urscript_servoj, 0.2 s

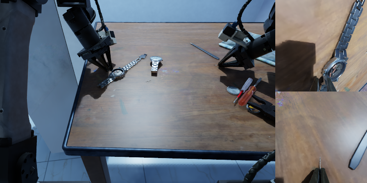R joints -21 130 88 -47 -45 -87, 433 -266 14, 27 65 -71, 92 -39 -1, 5. L joints -3 132 101 -69 28 18, 395 126 22, -18 -46 -87, -28 -82 50, 14. Camera -107 37 377, 74 -1 -67, -1 -100 1
servoj([-0.3618, 2.2608, 1.5396, -0.8199, -0.7809, -1.5190]) # right
rq_move(241) # right
servoj([-0.0594, 2.3033, 1.7658, -1.2017, 0.4930, 0.3156]) # left
rq_move(218) # left

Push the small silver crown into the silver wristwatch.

rq_move(255) # right
servoj([-0.0663, 2.3102, 1.7711, -1.1983, 0.4999, 0.3072]) # left
